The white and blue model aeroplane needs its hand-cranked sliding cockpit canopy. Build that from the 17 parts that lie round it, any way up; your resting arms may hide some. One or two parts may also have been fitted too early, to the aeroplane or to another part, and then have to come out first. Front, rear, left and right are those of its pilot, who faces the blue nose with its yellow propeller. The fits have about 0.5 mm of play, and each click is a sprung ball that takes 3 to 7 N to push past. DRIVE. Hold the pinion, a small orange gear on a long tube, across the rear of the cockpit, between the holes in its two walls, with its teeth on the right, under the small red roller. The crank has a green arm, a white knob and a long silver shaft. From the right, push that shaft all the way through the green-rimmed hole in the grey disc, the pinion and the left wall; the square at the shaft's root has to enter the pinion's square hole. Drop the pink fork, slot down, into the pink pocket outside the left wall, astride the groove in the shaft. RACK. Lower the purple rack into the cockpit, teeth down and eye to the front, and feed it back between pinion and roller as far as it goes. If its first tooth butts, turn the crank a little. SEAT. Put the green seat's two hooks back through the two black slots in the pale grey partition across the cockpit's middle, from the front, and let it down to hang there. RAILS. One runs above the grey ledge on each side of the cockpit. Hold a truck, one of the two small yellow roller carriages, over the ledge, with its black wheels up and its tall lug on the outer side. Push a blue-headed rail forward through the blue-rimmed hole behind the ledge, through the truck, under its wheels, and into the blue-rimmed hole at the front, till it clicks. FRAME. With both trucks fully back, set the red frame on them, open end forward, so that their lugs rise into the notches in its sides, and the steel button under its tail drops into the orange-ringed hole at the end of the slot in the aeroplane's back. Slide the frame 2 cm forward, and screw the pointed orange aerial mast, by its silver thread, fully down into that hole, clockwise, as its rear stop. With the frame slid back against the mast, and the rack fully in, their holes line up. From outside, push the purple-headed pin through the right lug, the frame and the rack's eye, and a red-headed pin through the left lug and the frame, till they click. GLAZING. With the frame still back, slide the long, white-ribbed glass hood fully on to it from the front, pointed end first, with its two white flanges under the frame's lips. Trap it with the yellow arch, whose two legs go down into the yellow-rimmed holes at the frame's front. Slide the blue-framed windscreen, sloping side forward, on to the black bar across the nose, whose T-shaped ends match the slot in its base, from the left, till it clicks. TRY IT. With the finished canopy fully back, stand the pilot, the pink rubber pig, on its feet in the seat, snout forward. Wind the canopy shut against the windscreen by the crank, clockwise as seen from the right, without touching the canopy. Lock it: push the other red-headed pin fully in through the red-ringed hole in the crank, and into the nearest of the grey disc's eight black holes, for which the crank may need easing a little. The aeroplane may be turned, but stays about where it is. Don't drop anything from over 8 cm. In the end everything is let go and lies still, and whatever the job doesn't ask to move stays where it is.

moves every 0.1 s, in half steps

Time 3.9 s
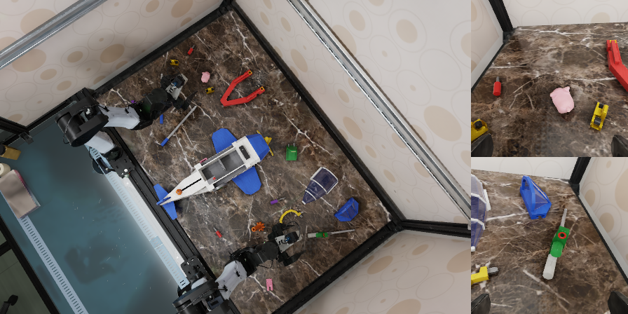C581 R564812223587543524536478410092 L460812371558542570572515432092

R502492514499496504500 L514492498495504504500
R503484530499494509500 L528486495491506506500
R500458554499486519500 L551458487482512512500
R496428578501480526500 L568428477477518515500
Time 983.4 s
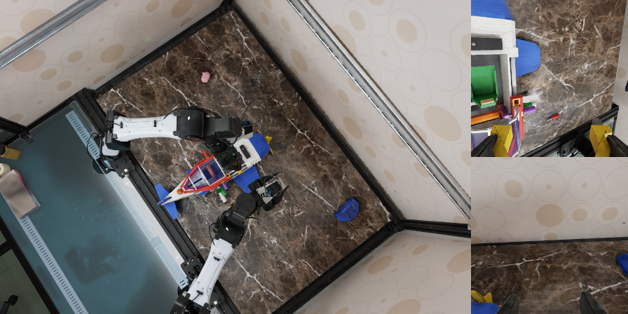C581 R547771273577533555558503418049 L504774288536587466547451426082

R620570490460482511505 L444624526585506556490
R617568478465482514513 L449606533567504548490
R616566472470482515510 L456588537551502542490
R610566460474482519511 L459570537533498536490
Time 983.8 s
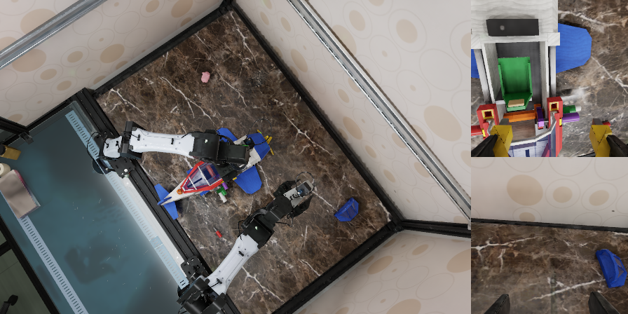C581 R568783266572549549560492420063 L500789287516598489549483415082

R607568451479484519506 L467558533525498530490
R602570440482484522508 L470546525519498526490
R598572435485484521505 L472536522515498520490
R591570425489484522512 L473524520513498517490
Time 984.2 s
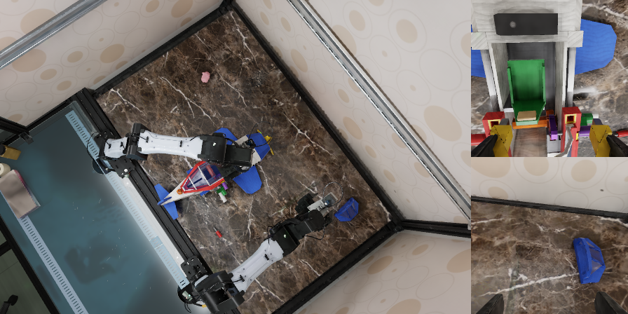C581 R585794253565562544563490423073 L500796288509599494550490414082

R585570419494484523510 L474518519513498517490
R577570413498484523506 L474518519511498515490
R573570412502484521500 L474516519511498515490
R557576435504484518500 L473512520512498514490
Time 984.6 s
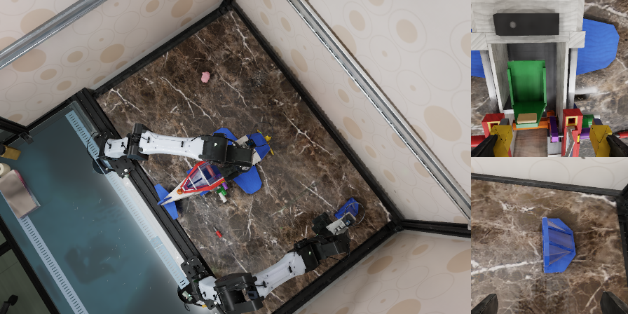C581 R599806236557570543565494424080 L500796288508599494550491414082

R544584460505486513500 L473512517512498514490
R526578494506486509500 L474512519511498513490
R520568517508488503500 L474510519511498513490
R522540521507492497500 L474512519511498513490
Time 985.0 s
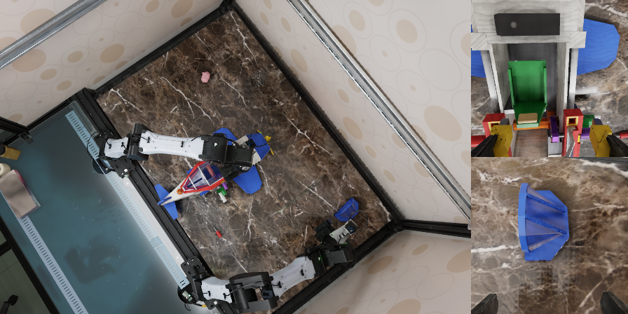C581 R602819232550574545568499427080 L500796289508600494550491414082

R524522517509496494500 L473512517511498513490
R520510514506496495500 L474512519511498513490
R515506513508496496500 L474512519511498513490
R512506511507496497500 L474510519511498513490
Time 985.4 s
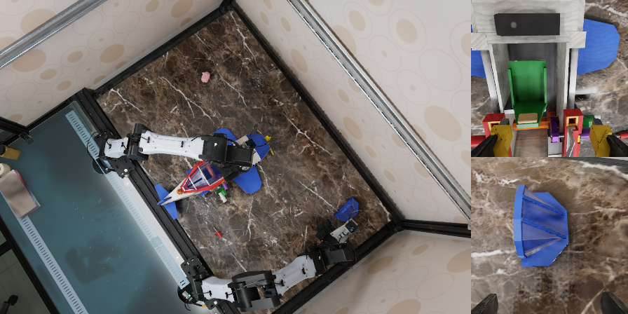C581 R603820233551573546568498427080 L500796289508600494550491414082

R509506511506496499500 L473512517511498513490
R507508510506496499500 L473512517511498513490
R509508509 L473512517511498513490
R507508510 L474512519511498513490
R507510510 L474512519511498513490
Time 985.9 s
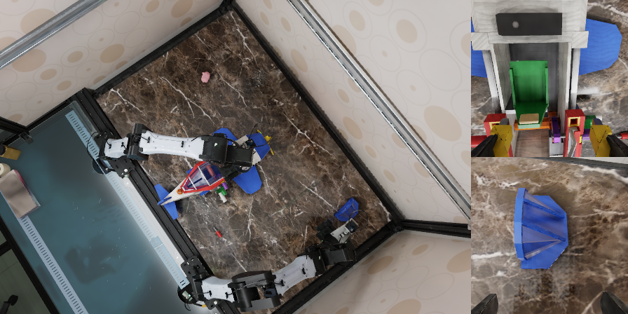C581 R604820233551572546568498427080 L499797289507600495551492414082

R507510510 L477508515509498511490
R506510509 L476508513509498511490
R506510509 L476508513509498511490
R506510509 L478508514507498510490
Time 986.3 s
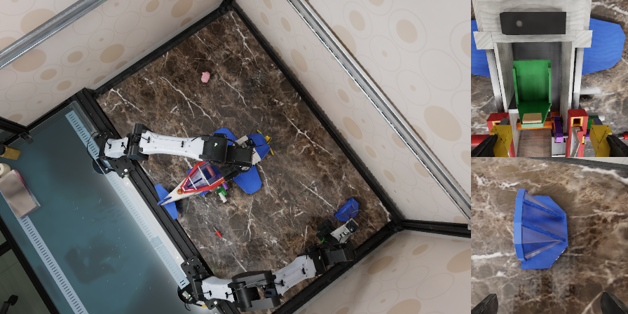C581 R604820233552572546568498427080 L499797289507600496551493414082

R506510509 L481508513507498510490
R506510509 L481508513507498510490
R507508507 L479508512507498510490
R507502505 L479508512507498510490
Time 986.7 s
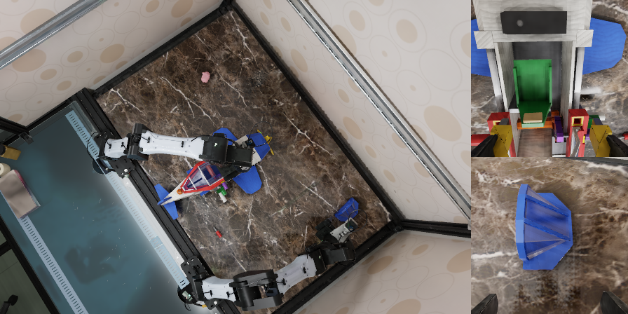C581 R603822234550572548569500428080 L499797289507600496551493414082

R508494503 L482508512507498510490
R509490501 L482508512507498510490
R509490501 L482508512507498510490
R507490500 L482508512506498509490
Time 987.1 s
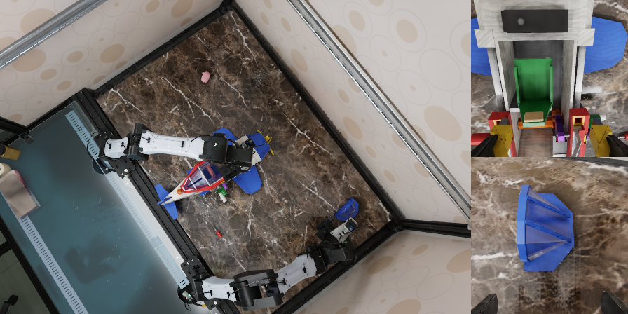C581 R604822234550572548570500428080 L498797289506600496551494414082

R507492500 L483508513506498509490
R504496498 L486506510507498507490
L487506508505500506490
L487506508505500506490
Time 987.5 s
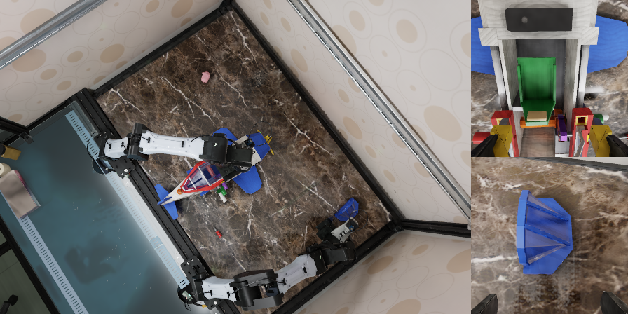C581 R604821234551571549570500428080 L498797290505600497551495414082

L489506509505498506490
L487506508505498506490
L487506508505498506490
L487506508504498508490
L487506508504498508490
L487506508503498507490
L490504507504500505490
L491502506
L489502505
L491502506
L491502506
L491502506
L491502506
L491502506
L491502506
L489504509504498505490
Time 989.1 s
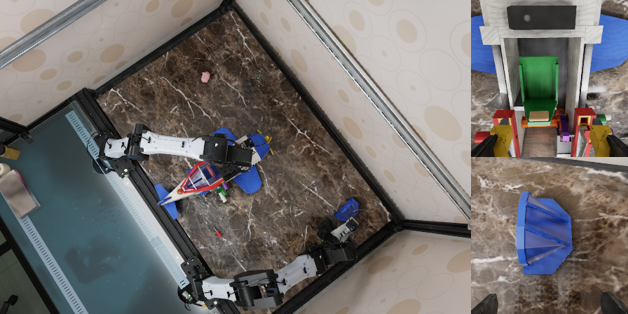C581 R604821234551571549570500428080 L497797290504600498551496414082

L486504510505498506490
L487504508505498506490
L488504506504498505490
L491504506
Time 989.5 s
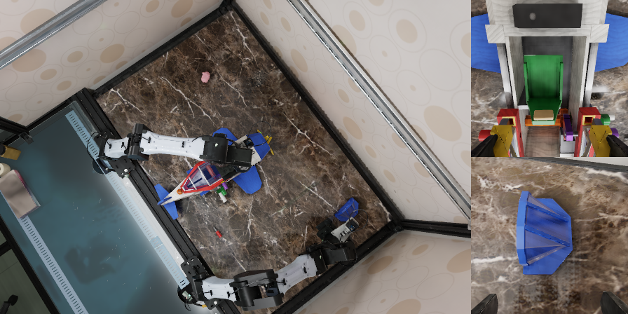C581 R604821234551571549570500428080 L497797291503600499551497414082

L491504506
L492504504
L492504504
L492504504
L492504504
L490504503
L490504503
L492504501
L493502503
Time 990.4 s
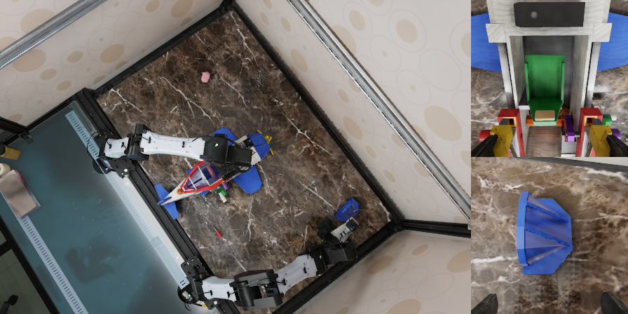C581 R604821234551571549570500428080 L496798291502600499551498414082

L493502503
L493500503
L493502503
L493502503
L493500503
L493502503
L493502503
L493500503
L493500503
L493502503
L493500503
L494502501
L494500501
L494494501
L496488502501500498490
L497484500501500496490
L501478498500500493490
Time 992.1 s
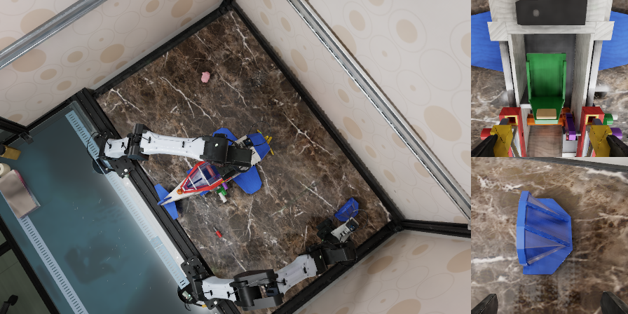C581 R604821234551571549570500428080 L496798291502600499551499414082

L503474500499500492490
L503470500500500490490
L500474500500498490490
L497480498499496492490
L491482496499496492490
L489480492499496492490
L493478493499496492490
